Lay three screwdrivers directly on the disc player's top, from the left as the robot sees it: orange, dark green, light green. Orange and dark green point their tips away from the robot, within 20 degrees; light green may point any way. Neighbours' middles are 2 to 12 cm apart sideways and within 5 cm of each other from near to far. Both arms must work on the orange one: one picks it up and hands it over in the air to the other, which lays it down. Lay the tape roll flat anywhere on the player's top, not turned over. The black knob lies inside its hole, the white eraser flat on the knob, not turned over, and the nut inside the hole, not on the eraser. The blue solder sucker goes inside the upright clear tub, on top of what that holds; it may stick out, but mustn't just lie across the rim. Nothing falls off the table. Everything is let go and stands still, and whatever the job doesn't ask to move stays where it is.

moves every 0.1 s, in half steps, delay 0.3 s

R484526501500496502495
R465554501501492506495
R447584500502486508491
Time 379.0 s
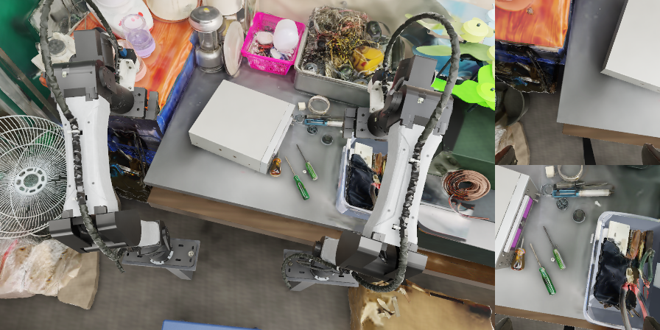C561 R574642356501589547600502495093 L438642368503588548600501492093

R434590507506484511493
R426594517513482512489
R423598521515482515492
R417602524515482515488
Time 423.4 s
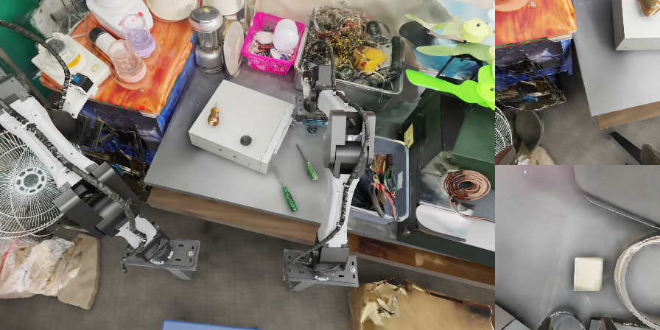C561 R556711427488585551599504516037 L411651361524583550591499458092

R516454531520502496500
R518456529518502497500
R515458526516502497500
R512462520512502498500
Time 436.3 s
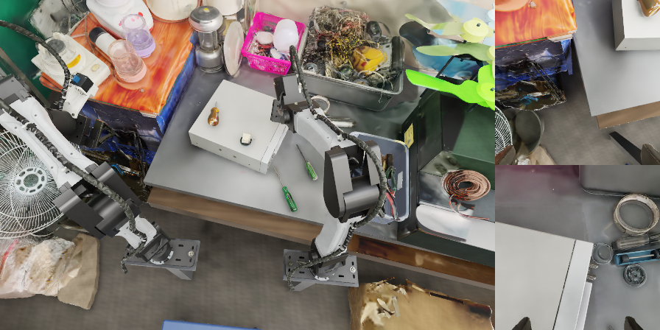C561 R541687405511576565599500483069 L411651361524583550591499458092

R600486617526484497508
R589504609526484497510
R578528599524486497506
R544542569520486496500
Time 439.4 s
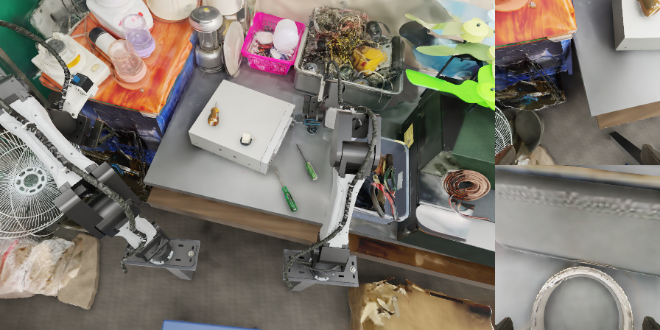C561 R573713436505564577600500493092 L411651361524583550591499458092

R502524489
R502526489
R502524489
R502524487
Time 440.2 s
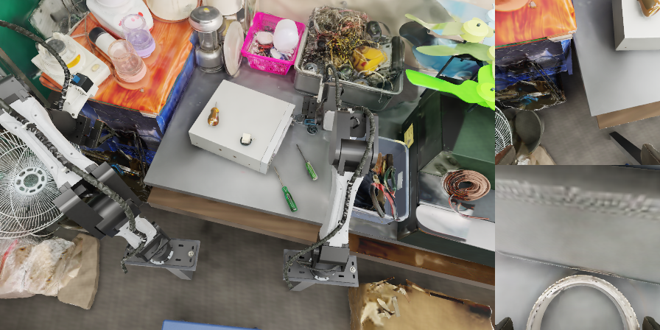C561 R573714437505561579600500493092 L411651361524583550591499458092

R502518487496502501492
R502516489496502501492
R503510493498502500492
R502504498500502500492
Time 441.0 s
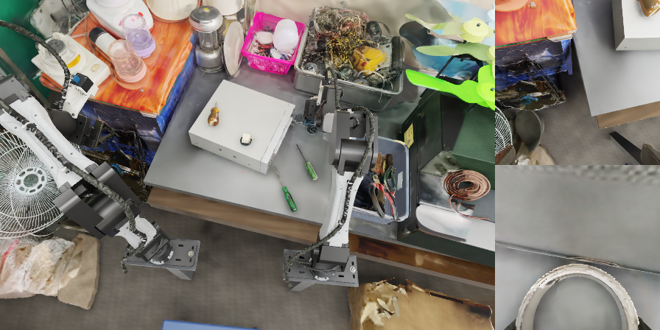C561 R573716436506562578600500493075 L411651361524583550591499458092

R500500500500500500492
R500500500500500500495
R500500500500500500506
hold
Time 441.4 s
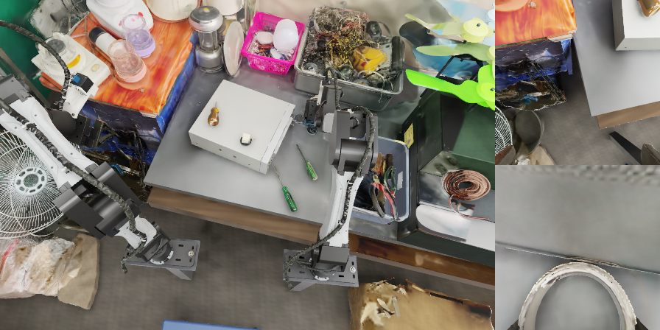C561 R573716436506562578600500493072 L411651361524583550591499458092

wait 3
R500492500
R500482500
R500464500
R500444500
R497408484
R492370471
R487334456
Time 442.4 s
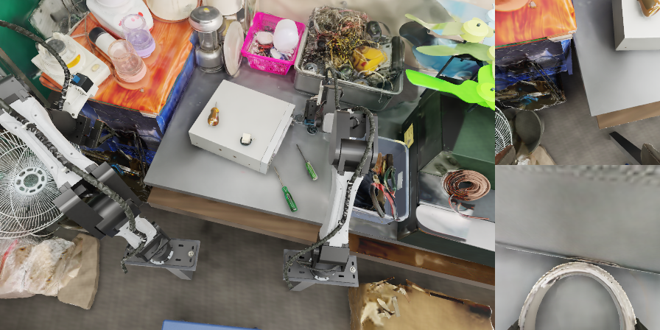C561 R573716436506563578600500493072 L411651361524583550591499458092

R480320441
R458344423
R437376408
R407420400494504501500
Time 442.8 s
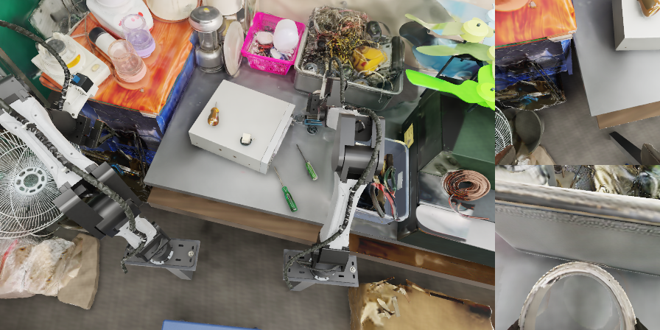C561 R572701432506563578600500493072 L411651361524583550591499458092

R391446399492506502500
R383466401494510499500
R387472402498514498500
R394478405500518498500
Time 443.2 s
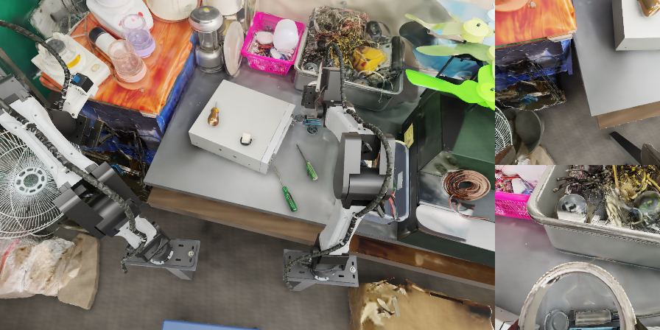C561 R557682418504561579600501495072 L411651361524583550591499458092

R400480405502520500500
R403484409504520499500
R405490409504522499500
R407496412504522499500
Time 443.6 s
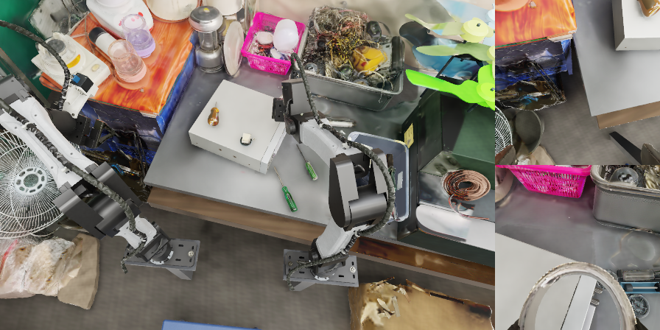C561 R536681405504564577600500496072 L411651361524583550591499458092

R412498415506524499500
R438500433506524497500
R458502451504522497500
R490492478504520497500
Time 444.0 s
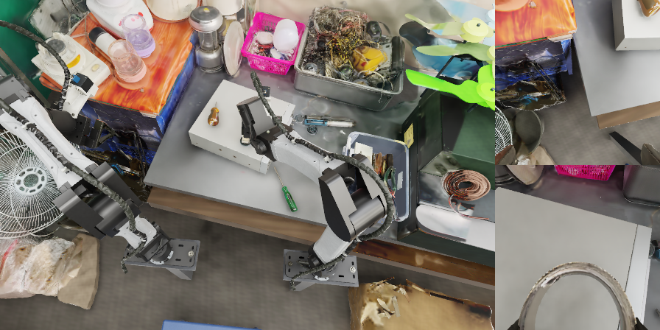C561 R511683389505563577600500494072 L411651361524583550591499458092

R511480496506518497500
R519474502506514497500
R515476505506510497500
R513478506506508497500
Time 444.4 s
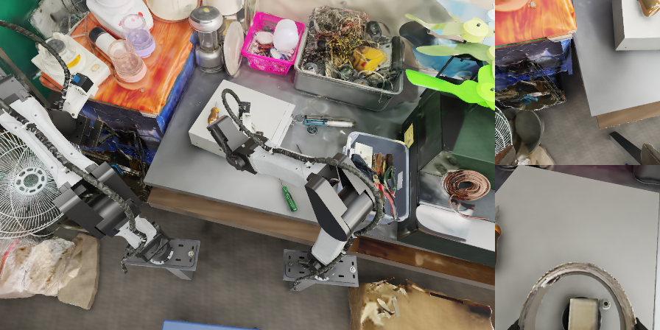C561 R504686382509564577599499489072 L411651361524583550591499458092

R513478506506506497500
R509482504504504497500
R506486501
R504490499
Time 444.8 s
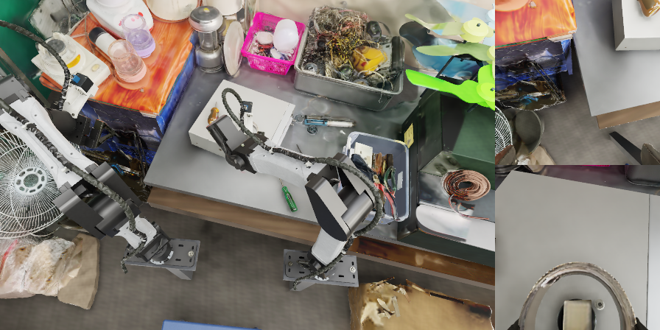C561 R505685382511563577599499486072 L411651361524583550591499458092

R502494500
R500494500
R500494500
R500494500
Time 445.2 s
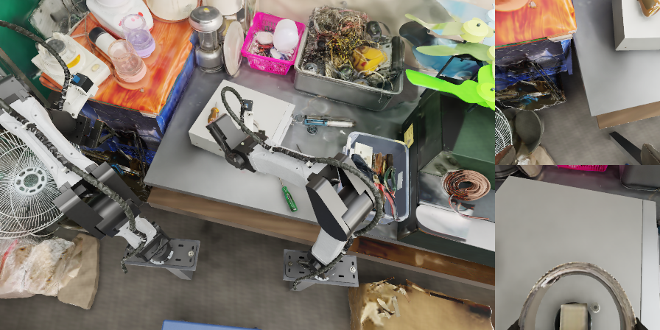C561 R505684382513562577599498485072 L411651361524583550591499458092

R500494500
R500494500
R500494500
R500496500
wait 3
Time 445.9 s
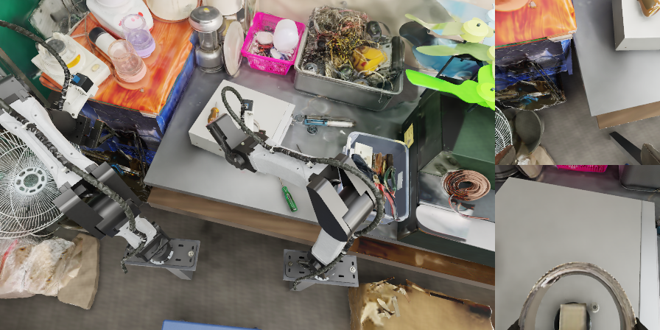C561 R505683382513562578599498485072 L411651361524583550591499458092

hold
R498520502
R498538502
R498548502
R502556500
R502556502
R500558502
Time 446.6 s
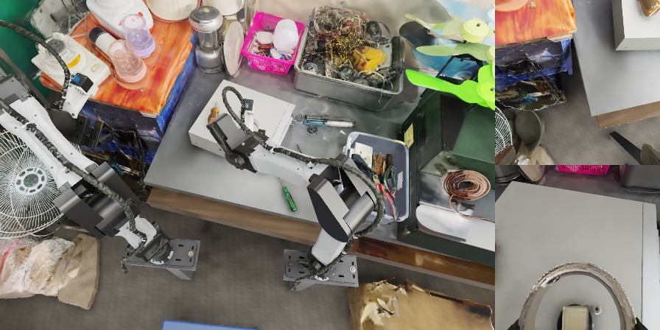C561 R505683383512561579599500485072 L411651361524583550591499458092

R500558500
R500556500495500497500
R500550498495500497500
R500546498
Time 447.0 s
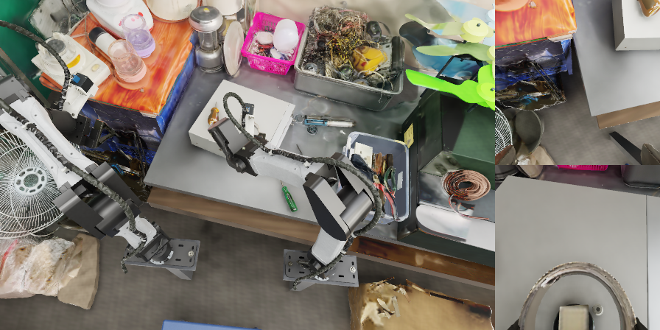C561 R505687383512560579599501484072 L411651361524583550591499458092

R502542498495498497500
R504542497495498495500
R503542495495498495500
R501542496493500495500
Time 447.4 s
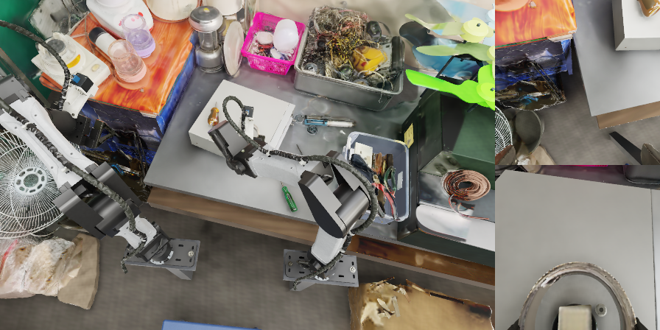C561 R505690383512560579599501484072 L411651361524583550591499458092

R501540496493500495500
R503540495493500495500
R503536495495498495500
R501534496495498495500
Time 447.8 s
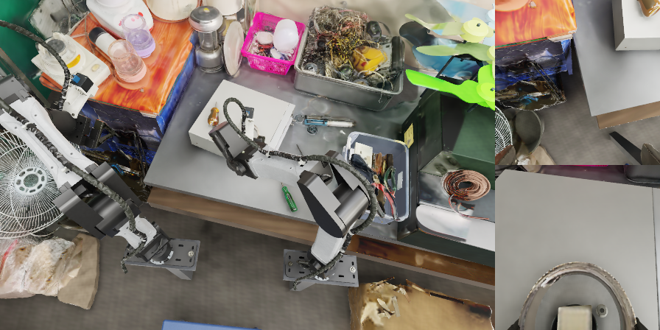C561 R505691383512560579599501484072 L411651361524583550591499458092

R503534495493500495500
R503534495493500495500
R503530495495500495522
R503520495495498497522
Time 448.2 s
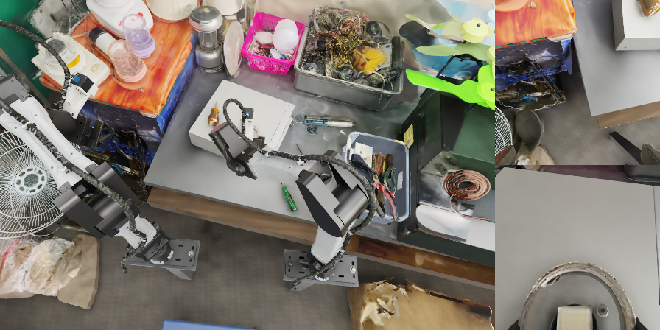C561 R505692383512560579599501484072 L411651361524583550591499458092

R502508498498498498513
hold
hold
hold
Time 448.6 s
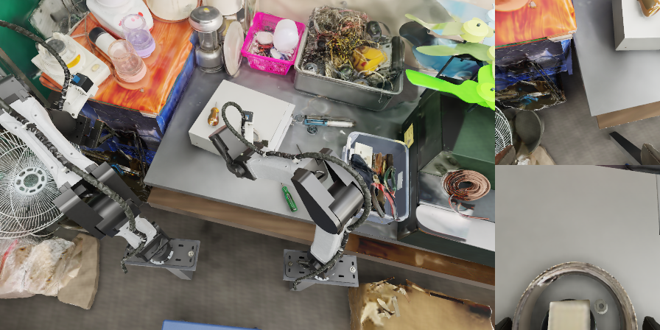C561 R506696382513561578599498484093 L411651361524583550591499458092

hold
hold
hold
hold
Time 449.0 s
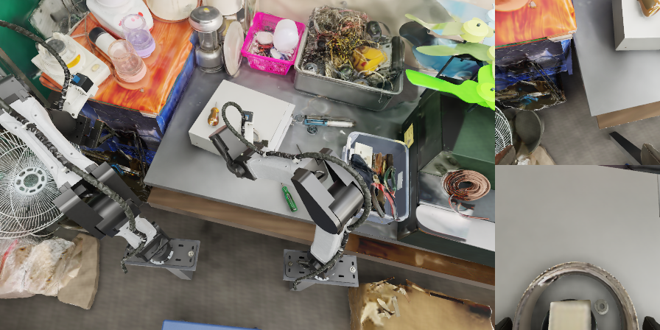C561 R506696383513561578599498485093 L411651361524583550591499458092

R500492500
R500484500
R500468500
R500450500
R502414498
R503380495501498504500
R524392467490490502495
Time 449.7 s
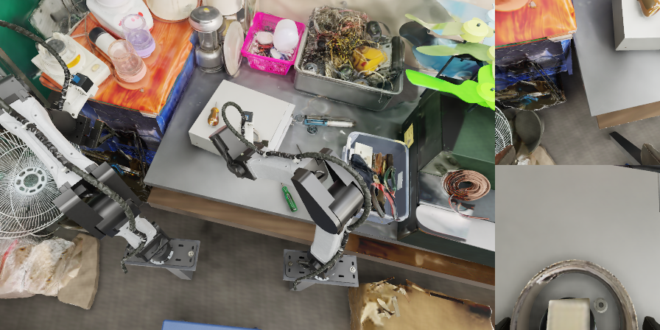C561 R506696382514563577599497485093 L411651361524583550591499458092

R545422440480480500495
R570484409464470495492
R579534393455464490492
R579568381449458488492
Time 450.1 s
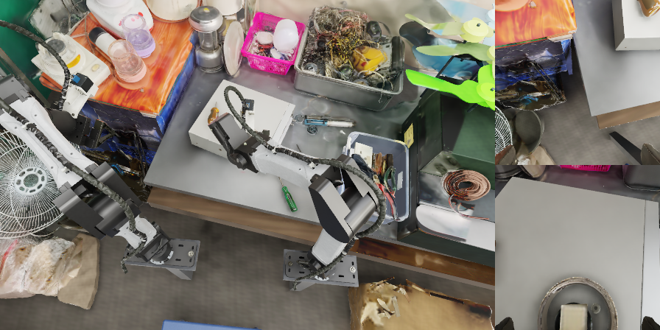C561 R507679381509563577599501488088 L411651361524583550591499458092

R574574378447454490492
R572570376448452494492
R569564374448450496492
R564570378451450497492
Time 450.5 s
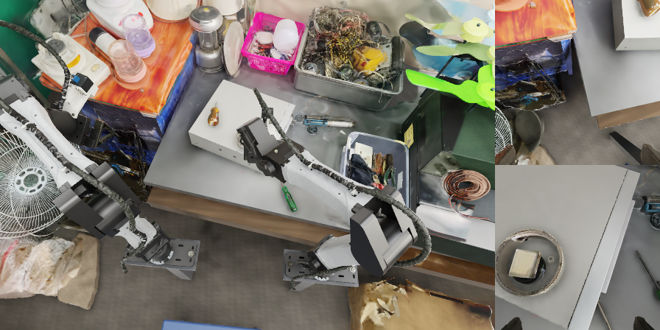C561 R520684367502576565600496502078 L411651361524583550591499458092

R558578381451448497492
R536576405461458499492
R515570432474466501492
R497540462486476503492
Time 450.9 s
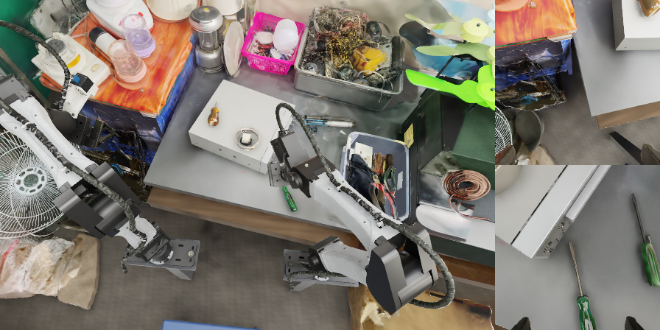C561 R536696348493590542597497523065 L411651361524583550591499458092

R490516482494484503492
R489496498501490504492
R492494502501494504492
R494494499501496504493
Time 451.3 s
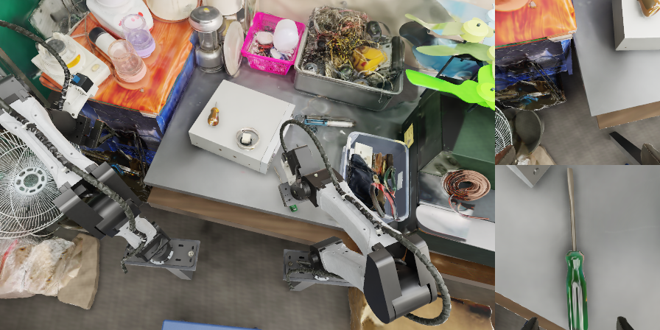C561 R539705340490595529594499535053 L411651361524583550591499458092

R494494499
R496494499
R496494499
R498496500
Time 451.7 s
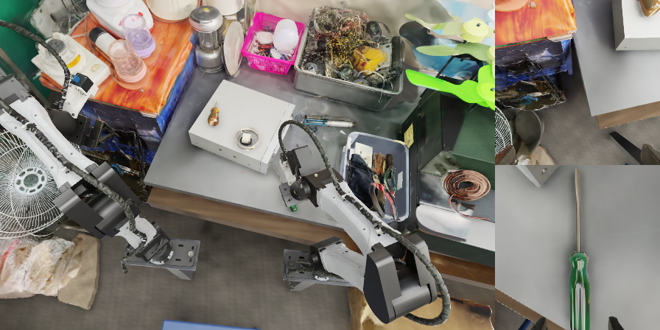C561 R538705340489595529593500536044 L411651361524583550591499458092

hold
hold
hold
R502522502
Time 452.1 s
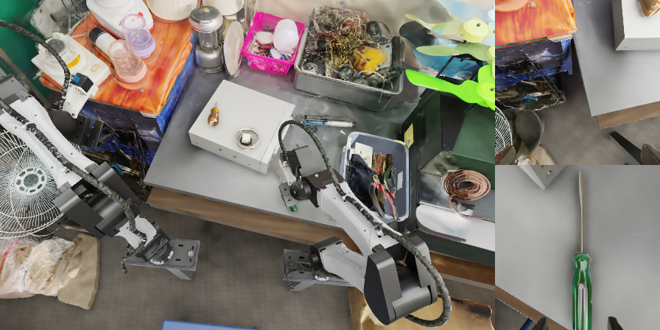C561 R538704340487595530593501537043 L411651361524583550591499458092

R505546503
R507560503
R506564501
R501546506
R498534511
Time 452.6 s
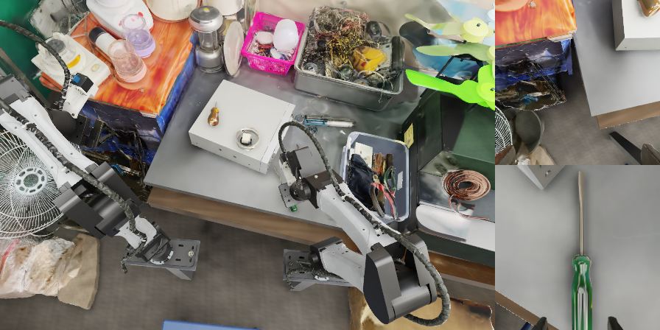C561 R538707340487595530593501537043 L411651361524583550591499458092

R498526509
R499524506
R500520502
R500518500
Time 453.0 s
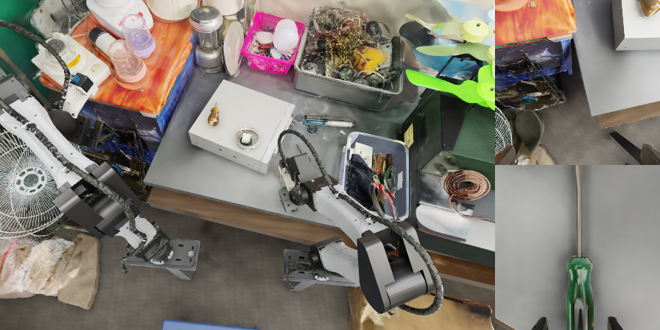C561 R539715340487595529593501537043 L411651361524583550591499458092

R502518498
R503518495
R503518493
R503514493
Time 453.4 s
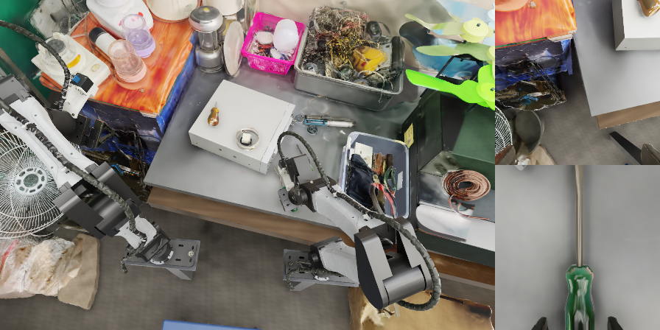C561 R538716341487594531593501537043 L411651361524583550591499458092

R503514493498502498494
R503512493498502498494
R503514493498502498488
R505510493498500498488
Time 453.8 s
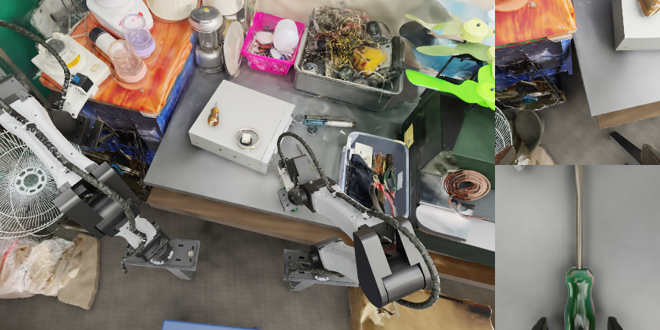C561 R538716341487594531593501537042 L411651361524583550591499458092

R503506495498500498488
R502502500500500500488
R500500500500502500488
R500500500500500500490
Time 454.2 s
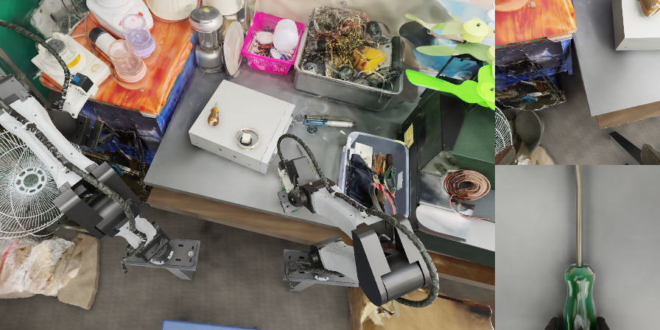C561 R539718340487595530593501537024 L411651361524583550591499458092

R500500500500500500494
R500500500500500500494
R500500500500500500494
R500500500500500500504
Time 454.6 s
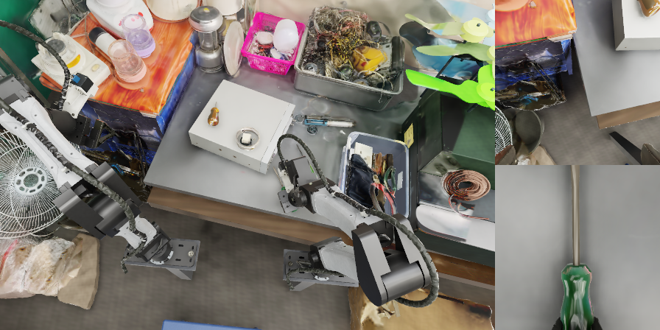C561 R539718340487595530593501537019 L411651361524583550591499458092

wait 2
R501494496
R502486491
R505470483
R508454476
R509420472
R509388472
